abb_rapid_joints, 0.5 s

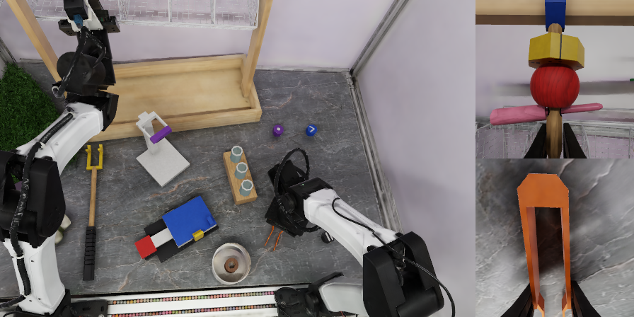R joints 20 85 42 -48 0 50, 204 -234 17, 0 0 -100, -52 -85 0, 35. L joints -14 123 96 65 -19 14, 593 212 423, 81 13 56, 16 -99 1, 13. Camera 5 -6 865, 42 -13 -90, -6 -99 11
T_ROB_R: MoveAbsJ [19.9,84.5,42.1,-47.7,-0.2,49.7], vmax, fine, tool0;
T_ROB_R: g_MoveTo 34.8;
T_ROB_L: MoveAbsJ [-14.5,122.8,96.0,65.3,-19.4,14.2], vmax, fine, tool0;
T_ROB_L: g_MoveTo 12.6;

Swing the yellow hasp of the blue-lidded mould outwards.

T_ROB_R: MoveAbsJ [19.9,84.8,42.3,-47.7,-0.3,49.7], vmax, fine, tool0;
T_ROB_R: g_MoveTo 33.0;
T_ROB_L: MoveAbsJ [-14.5,124.1,93.2,68.3,-19.2,14.0], vmax, fine, tool0;
T_ROB_L: g_MoveTo 0.0;
